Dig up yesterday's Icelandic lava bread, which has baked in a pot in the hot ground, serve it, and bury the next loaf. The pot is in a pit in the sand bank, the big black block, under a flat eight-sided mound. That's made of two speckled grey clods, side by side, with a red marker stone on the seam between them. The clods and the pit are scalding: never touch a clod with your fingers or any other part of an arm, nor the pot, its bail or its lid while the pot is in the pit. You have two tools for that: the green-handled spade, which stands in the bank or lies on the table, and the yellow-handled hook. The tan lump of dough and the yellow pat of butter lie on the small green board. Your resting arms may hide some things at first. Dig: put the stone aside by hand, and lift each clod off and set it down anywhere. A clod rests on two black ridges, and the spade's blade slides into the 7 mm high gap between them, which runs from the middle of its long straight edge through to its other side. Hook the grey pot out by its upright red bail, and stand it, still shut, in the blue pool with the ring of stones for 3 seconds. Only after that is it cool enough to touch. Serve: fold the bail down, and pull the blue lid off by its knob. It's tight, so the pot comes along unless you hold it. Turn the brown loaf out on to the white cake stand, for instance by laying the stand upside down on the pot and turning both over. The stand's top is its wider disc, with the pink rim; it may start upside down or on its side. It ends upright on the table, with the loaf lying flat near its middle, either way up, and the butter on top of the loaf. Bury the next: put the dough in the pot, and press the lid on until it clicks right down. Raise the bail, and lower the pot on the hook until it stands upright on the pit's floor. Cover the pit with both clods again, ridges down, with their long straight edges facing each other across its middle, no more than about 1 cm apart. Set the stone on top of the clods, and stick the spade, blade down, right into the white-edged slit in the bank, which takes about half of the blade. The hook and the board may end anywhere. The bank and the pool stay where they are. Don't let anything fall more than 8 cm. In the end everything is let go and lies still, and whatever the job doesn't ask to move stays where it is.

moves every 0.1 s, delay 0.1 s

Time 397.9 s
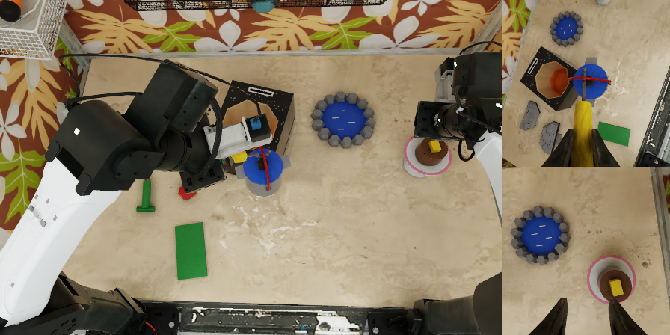C566 R580672352506585552599501486041 L478636317539586533529522407019

L490505542491468495490
L489505549492468495490
L488507552493469494490
L489508552494470494490
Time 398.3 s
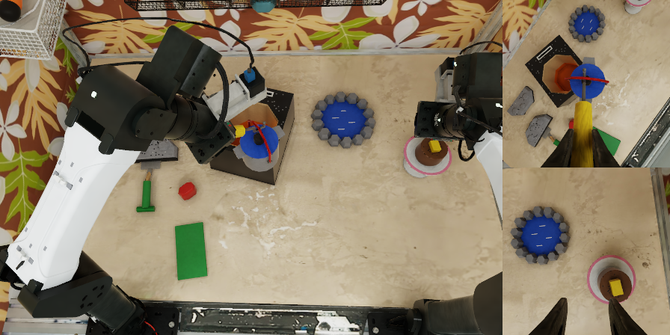C566 R580672352506585552599501486041 L478637331534587535558510419019

L489508550495472494490
L491507543498477495490
L491508535500481497490
L492506522500487499490
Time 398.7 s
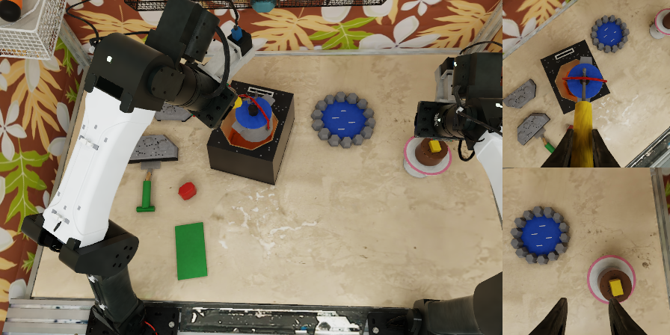C566 R580672352506585552599501486041 L477639344531587537574502433019

L494501516502491500490
L495499513503493501490
L494501510503494502490
L493502510502495502490
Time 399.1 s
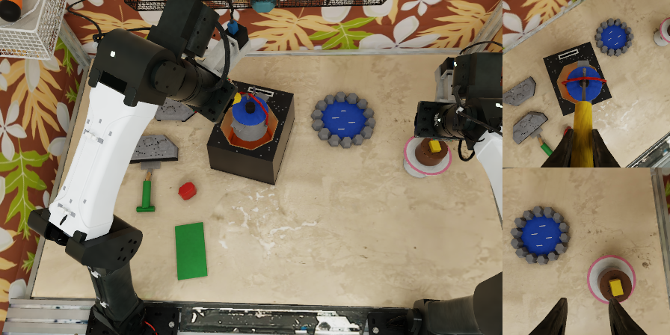C566 R580672352506585552599501486041 L478639345531587539577501436019

L493502510502495502490
L494502510502496502490
L495502509502496502490
L498502507502498502490
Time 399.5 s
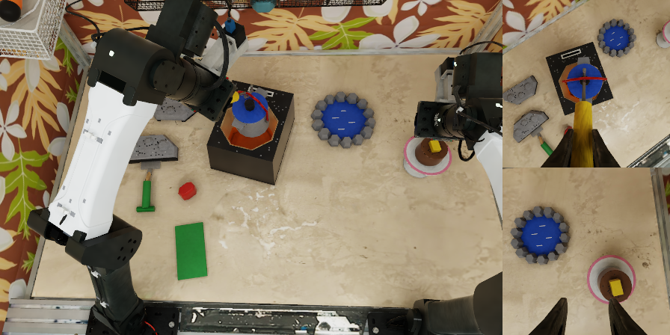C566 R580672352506585552599501486041 L476639346529587540579502439019

L499501505
L500500503
L501501501
L501502499
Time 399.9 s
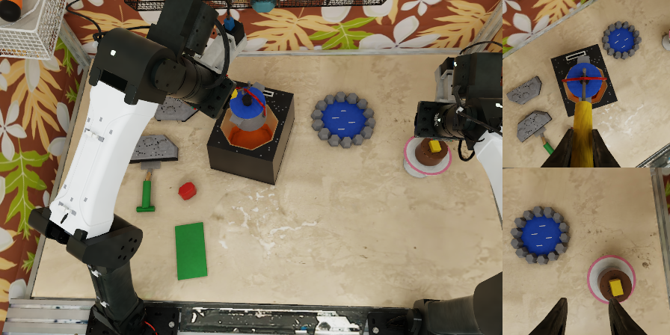C566 R580672352506585552599501486041 L476639348528586542580504440019

L500502499
L500501498
L500499498
L500499498
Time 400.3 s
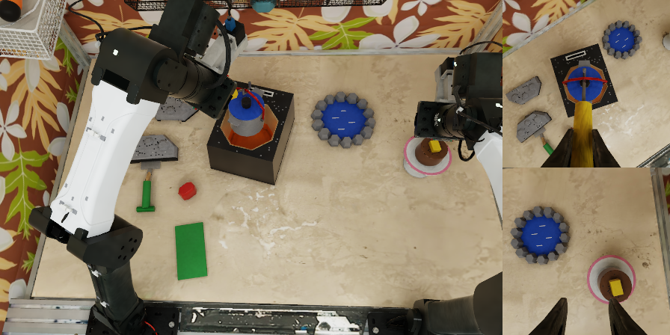C566 R580672352506585552599501486041 L476640348528587542580503440019

L500499498
L500499498
L500499498
L500499498
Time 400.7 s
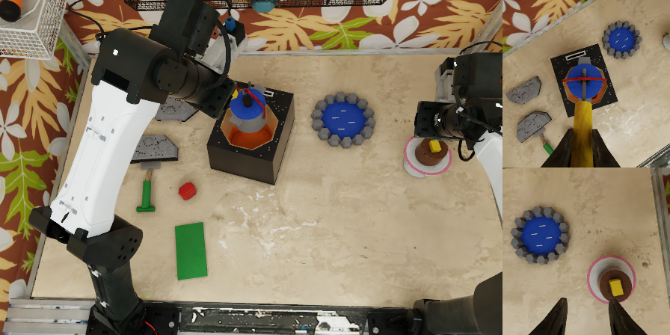C566 R580672352506585552599501486041 L476640348528587542580503440019

L500499498
L500499498
L500499498
hold
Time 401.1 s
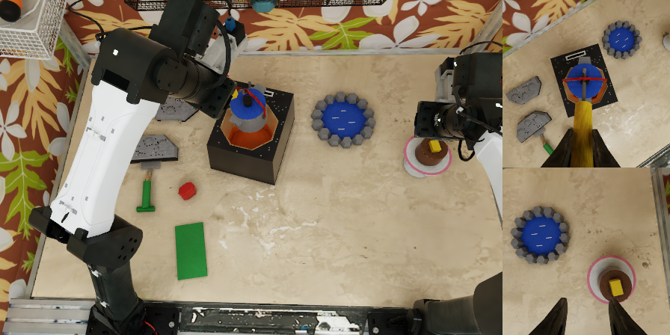C566 R580672352506585552599501486041 L476640348528587542580503440019

hold
hold
hold
hold
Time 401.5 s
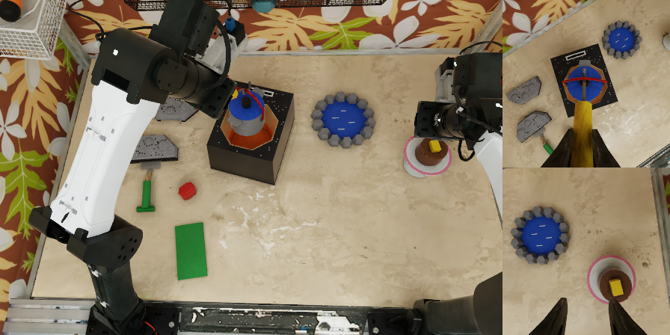C566 R580672352506585552599501486041 L476640348528587542580503440019

hold
hold
hold
hold
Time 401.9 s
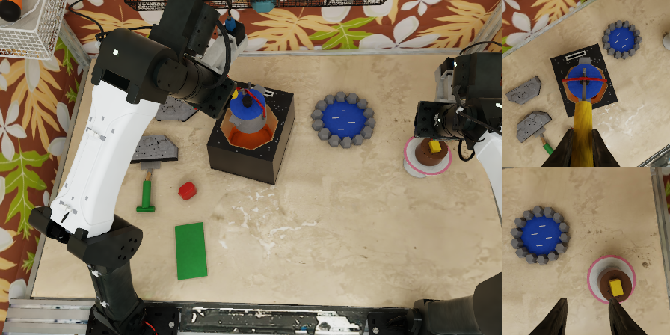C566 R580672352506585552599501486041 L476640348528587541580503440019

hold
hold
hold
hold
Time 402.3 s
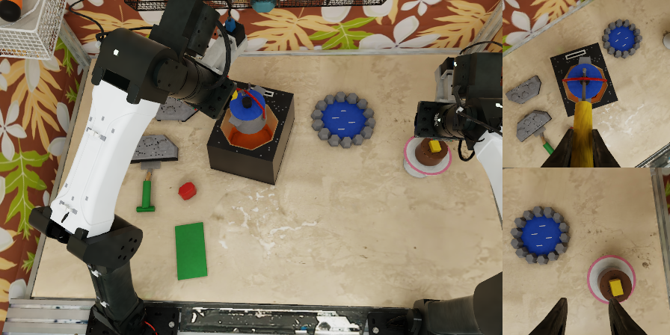C566 R580672352506585552599501486041 L476640348527587541580503440019

hold
hold
hold
hold
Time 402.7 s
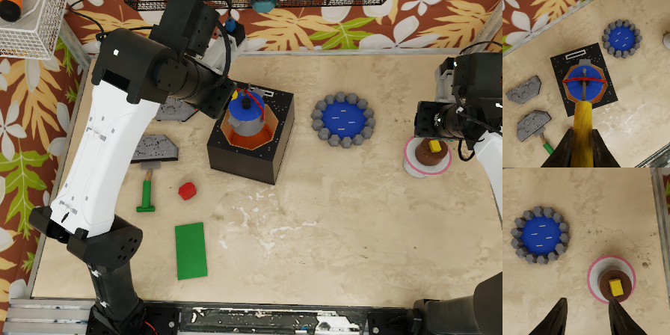C566 R580672352506585552599501486041 L476640348527587541580503440019

hold
hold
hold
hold
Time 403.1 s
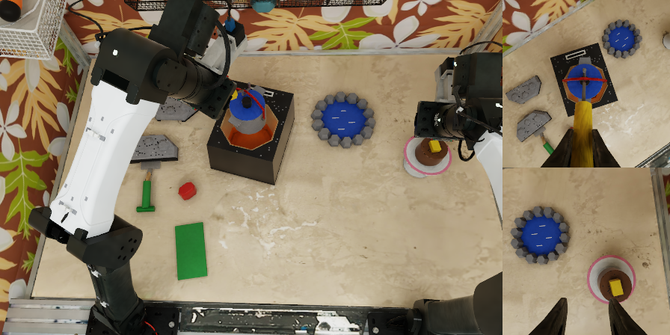C566 R580672352506585552599501486041 L476640348528587541580503440019

hold
hold
hold
hold
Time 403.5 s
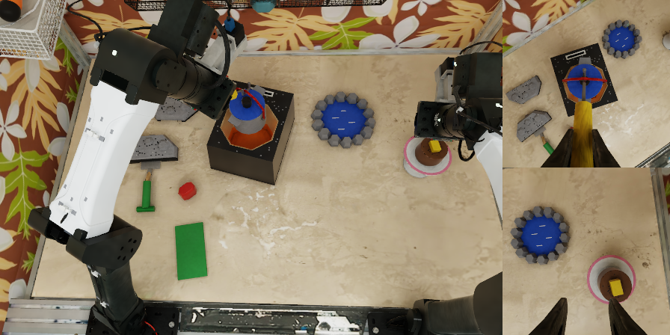C566 R580672352506585552599501486041 L476640348528587541580503440019

hold
hold
hold
hold
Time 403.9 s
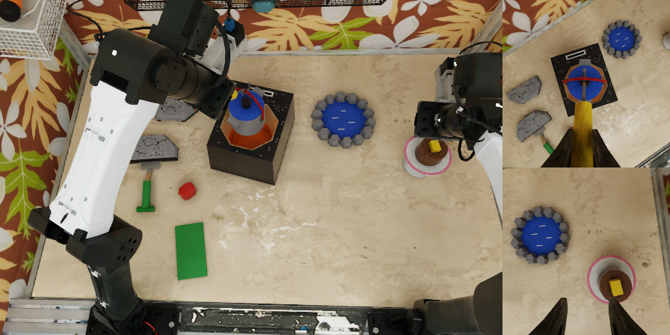C566 R580672352506585552599501486041 L476640348528587541580503440019

hold
hold
hold
hold
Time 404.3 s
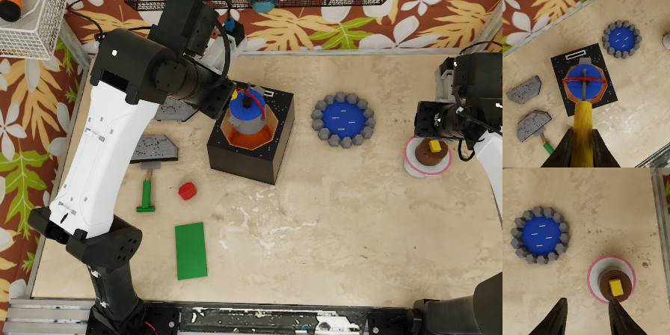C566 R580672352506585552599501486041 L476640348528587541580503440019

L501504503499500500490
L501508504498500501490
L502516506496500502490
L503524508494500503490
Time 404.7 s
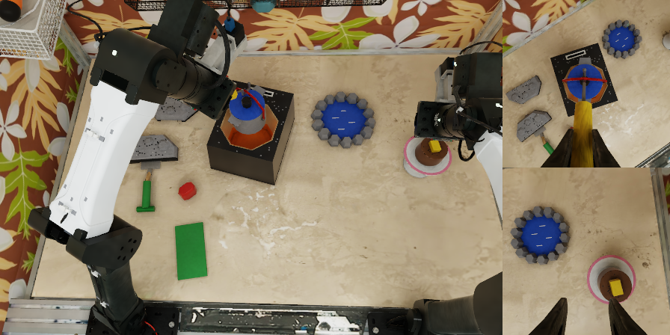C566 R580672352506585552599501486041 L476640348528587541580503440019

L504534509491500505490
L505543511489499506490
L505550511487499507490
L505552510487499507490
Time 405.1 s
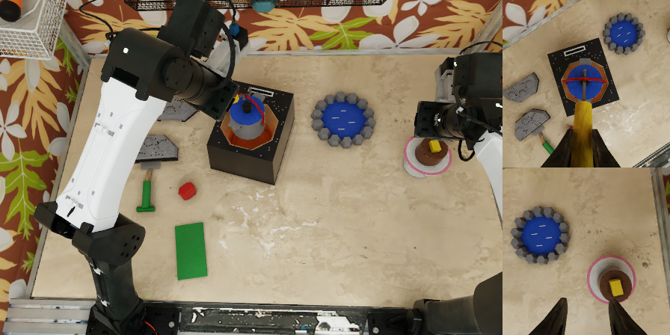C566 R580672352506585552599501486041 L477647349524590535579503439019

L505549510488500506490
L505547510489500506490
L505546511489499506490
L505547510489499506490
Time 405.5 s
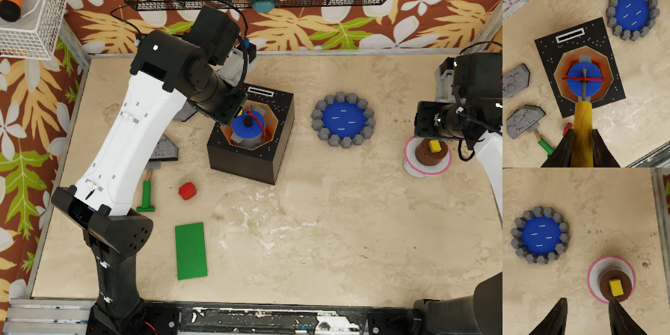C566 R580672352506585552599501486041 L478658350519595526579501439019

L504543509490499505490
L502536506491499504490
L501530505493500504490
L501529504493499504490
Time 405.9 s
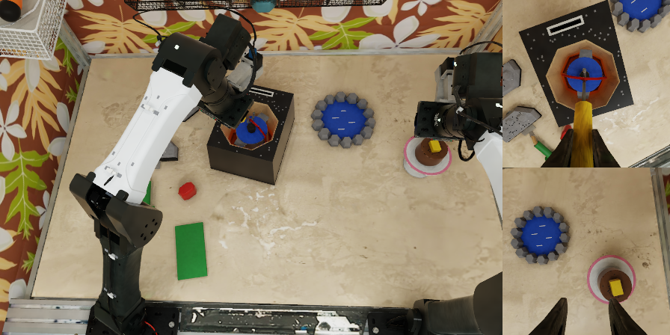C566 R580672352506585552599501486041 L479665352516596521579501439019

L500526503493499504490
L500523501493499503490
L499519501494499503490
L499515500495499502490
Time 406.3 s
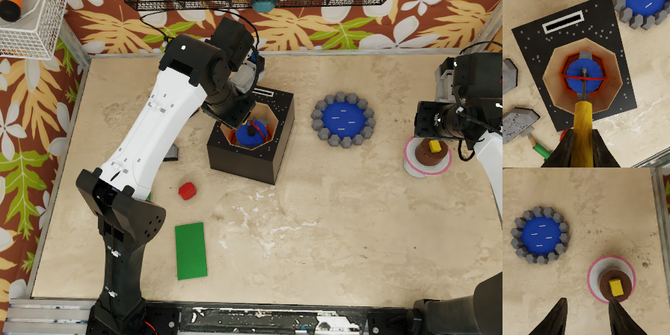C566 R580672352506585552599501486041 L479668352514597519579500439019

L499514500495499502490
L499514500495499502490
L499513500496500502490
L498508498497500502490
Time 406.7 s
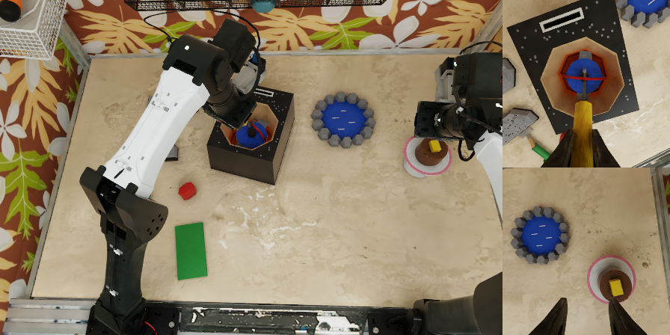C566 R580672352506585552599501486041 L479670353514597518579500439019

L497503497
L497503497
L497503497
L498503498
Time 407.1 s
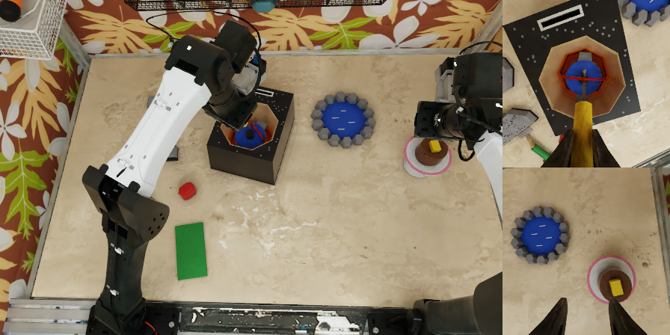C566 R580672352506585552599501486041 L479671353513598517579500439019

L498503498
L498502499
L499502500
L499502500
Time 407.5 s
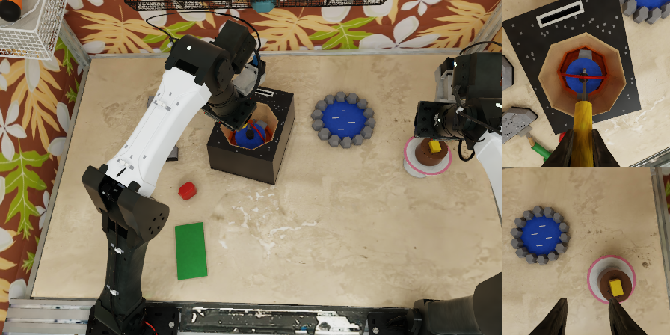C566 R580672352506585552599501486041 L479671352513598516579500439019

hold
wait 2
L504504498499501500490
L508507496498502501490
L510511494497503501490
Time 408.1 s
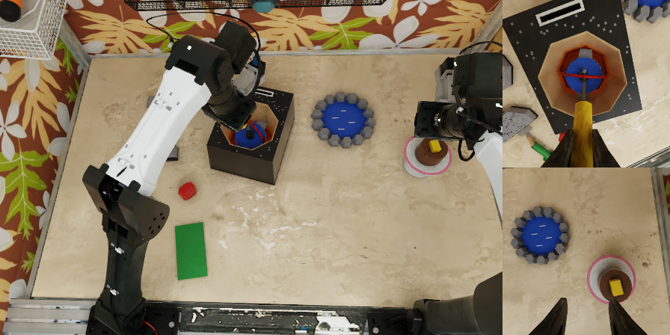C566 R580672352506585552599501486041 L479672352512598515579500439019

L512514493497503502490
L510515494497503502490
L510518495496502502490
L507515498497502501490
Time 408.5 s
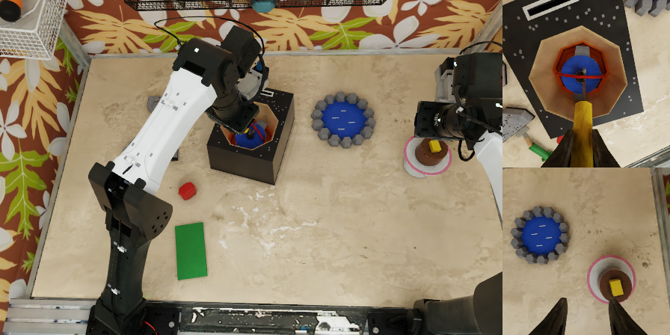C566 R580672352506585552599501486041 L480675351511599512578499438019

L505512499497501501490
L501511494496501502490
L498510489496501502490
L495508485495500503490
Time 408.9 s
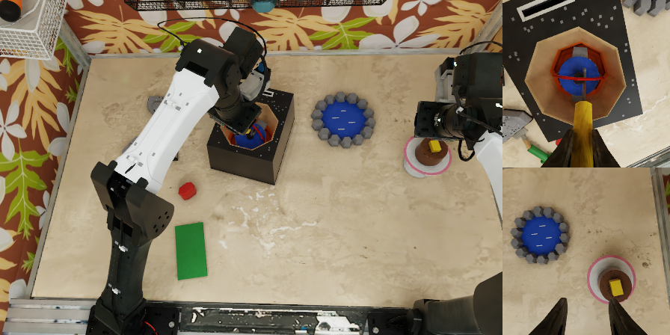C566 R580672352506585552599501486041 L481677351511599511578498438019

L491504482496500503490
L492492483
L490489481
L492489483
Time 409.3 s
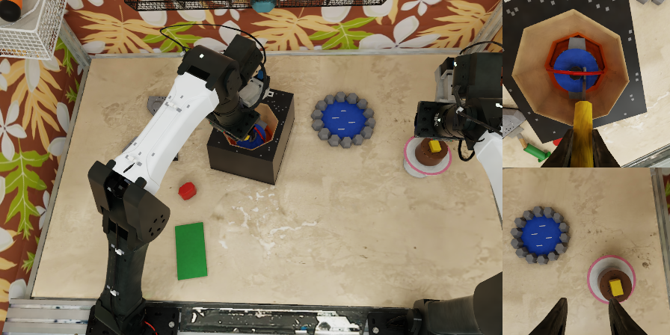C566 R580672352506585552599501486041 L479679348510599508578498438019

L495490487
L496490489
L497490490
L497490490
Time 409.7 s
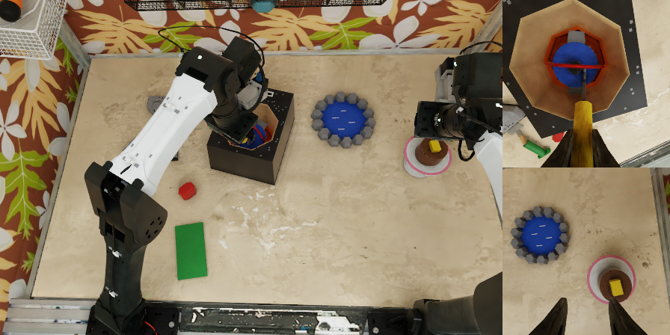C566 R580672352506585552599501486041 L479678347509599508578498438019

L497490490
L497490492
L499491496
L500494500
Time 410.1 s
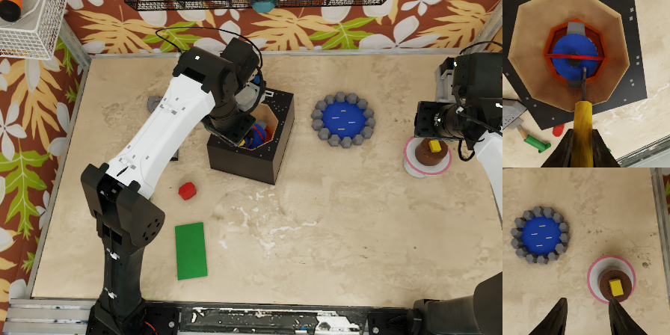C566 R580672352506585552599501486041 L477677345508599507578498438019

L501497501
L501500502
L501501502
L501501502
L502500502
L501501501
L501500502
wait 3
L499489499503501499490
L496478496505501497490
L495466493508502495490
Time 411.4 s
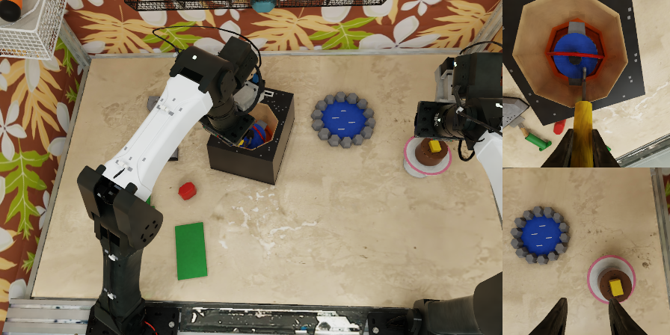C566 R580672352506585552599501486041 L477675345509599508578498438019

L495459490509503493490
L502464483507506490490
L508475477504509489490
L519489472501514487490
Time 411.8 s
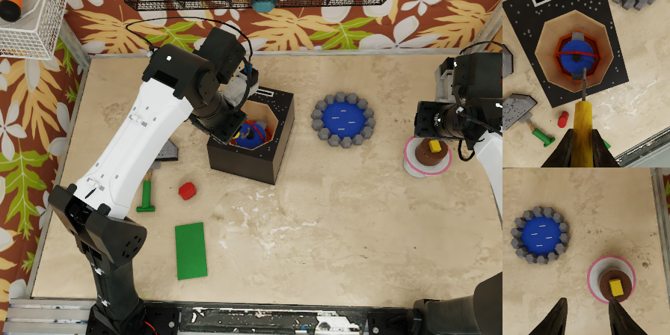C566 R580672352506585552599501486041 L475663341515597517577499436019

L528495472502517484490
L546502468505526476490
L558505465509533468490
L560512464511537464490
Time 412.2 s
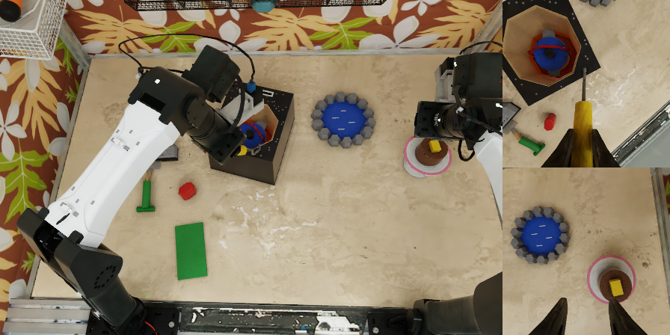C566 R580672352506585552599501486041 L479664329530595512565489424019

L560515468513538463490
L556521471514538462490
L552525472516538462490
L545528471517538461490
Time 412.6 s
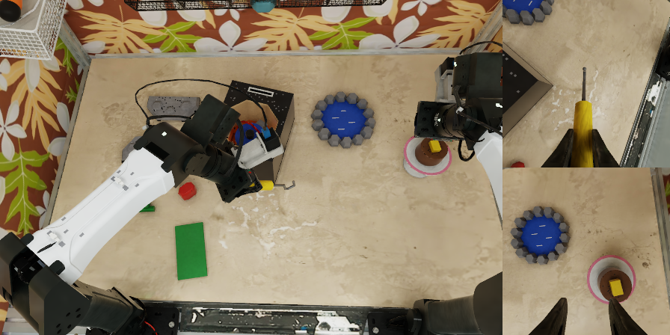C566 R580672352506585552599501486041 L491678314561580499528478406019

L539526471519538460490
L531524470522537459490
L524523468523536458490
L515523469523533459490
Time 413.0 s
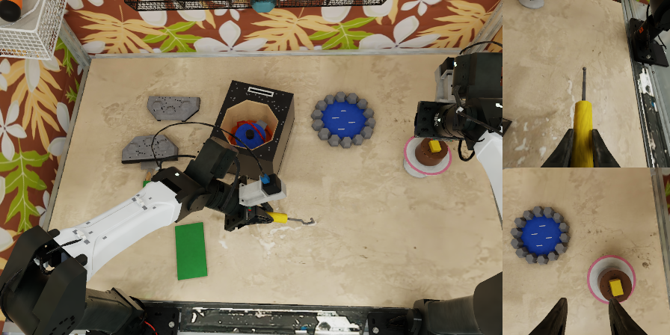C566 R580672352506585552599501486041 L496694303579559484491485402019

L508524470522530461490
L503522475517523469490
L498519482512516477490
L497515488507510485490
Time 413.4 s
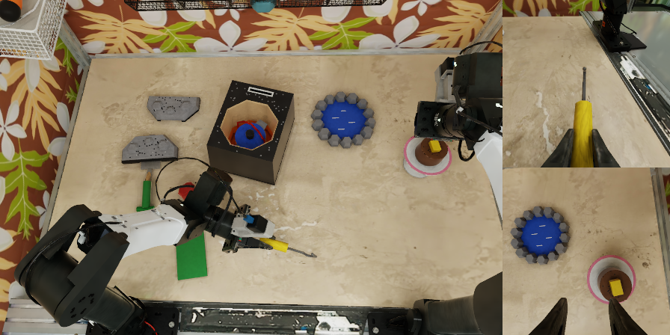C566 R580672352506585552599501486041 L496706294586543472469499405019

L496516489502507491490
L496518492500506495490
L497519494499505497490
L498518495497504498490
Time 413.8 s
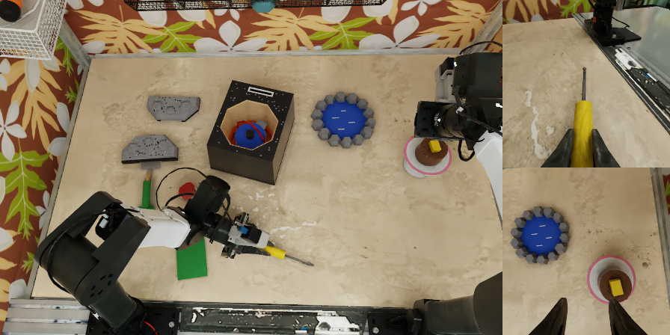C566 R580672352506585552599501486041 L494714292586540469465504407019

L499517496495504499490
L500510497496503498490
L501504498497503497490
L499503498498502498490
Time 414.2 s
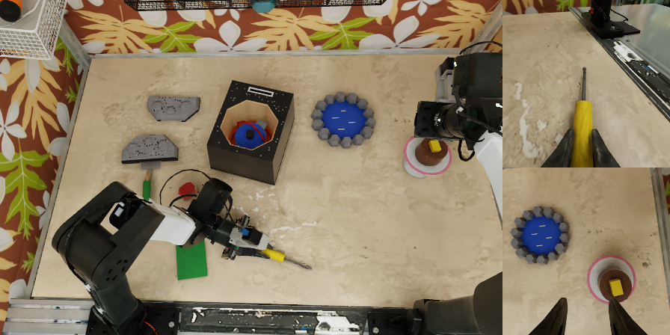C566 R580672353506585552599501486041 L494717291586540467463502407019

L499503497498502498490
L499503497497502498490
L499503497497502498490
L499503498497501498490
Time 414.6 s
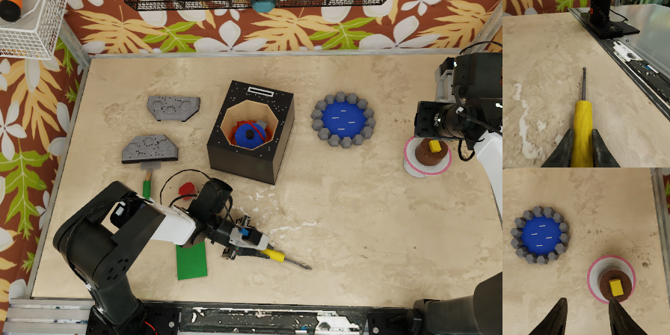C566 R580672353506585552599501486041 L495717291586539466462502407019

L499502498
L499501498
L499501498
L499501498
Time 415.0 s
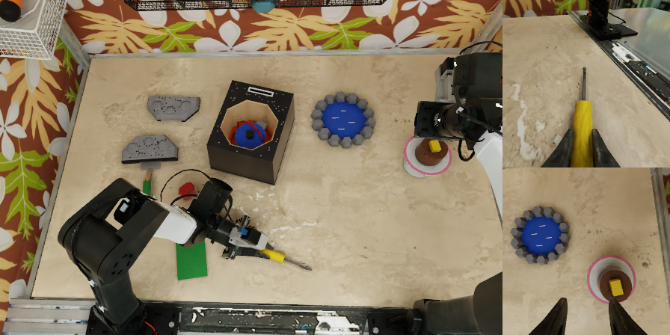C566 R580672353506585552599501486041 L495717291586537465462501408019

L499501498
L499501498
L499501498
hold
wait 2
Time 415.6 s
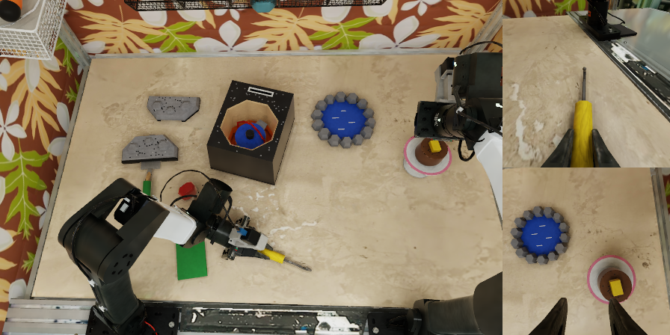C566 R580672353506585552599501486041 L494717291586537465462501408019

hold
L500501500500500501534
L500500500500500501534
L500500500500500501527
hold
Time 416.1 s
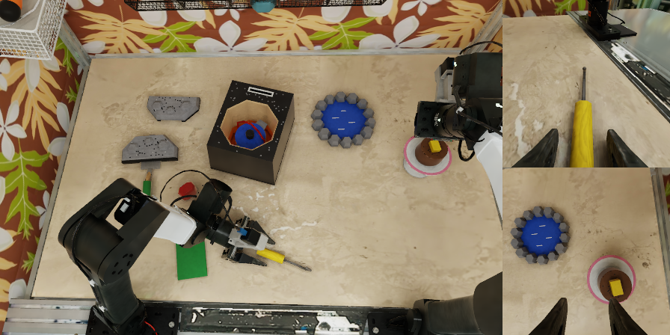C566 R580672353506585552599501486041 L494718291586537465462501408051

hold
hold
L495490504500496499500
L489480506500493499500
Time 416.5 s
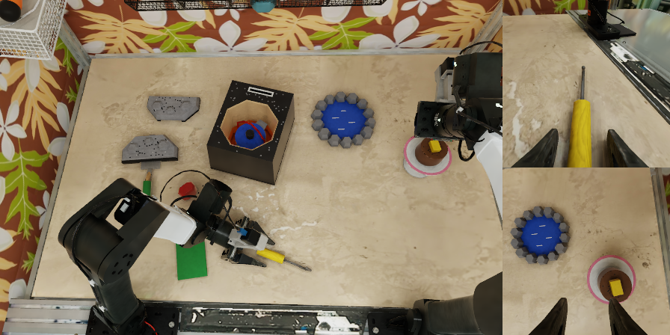C566 R580672353506585552599501486041 L494718290586537464462499408052

L485475509502490499500
L485473512505490498500
L487481509503492501500
L488489505499493504500
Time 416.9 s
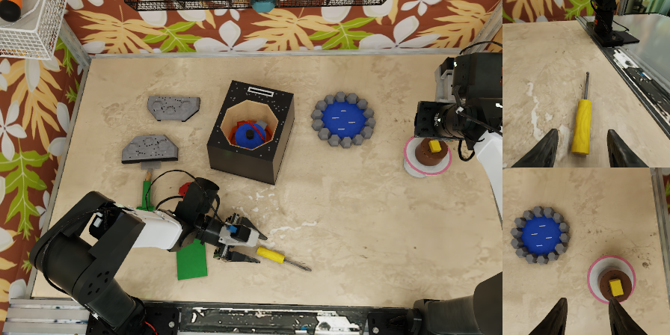C566 R580672353506585552599501486041 L490711292589536472470502405052

L481492510495485512500
L472493516492476519500
L464491524492467522500
L460493528493462522500
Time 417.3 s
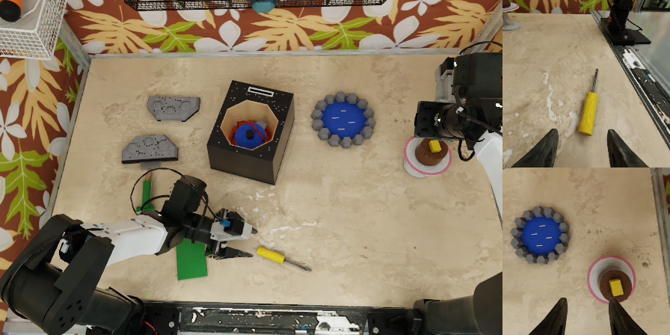C566 R580672353506585552599501486041 L483706297588546488488498401052

L455498528492459520500
L453502528493458517500
L450502530495457514500
L449500532497456511500
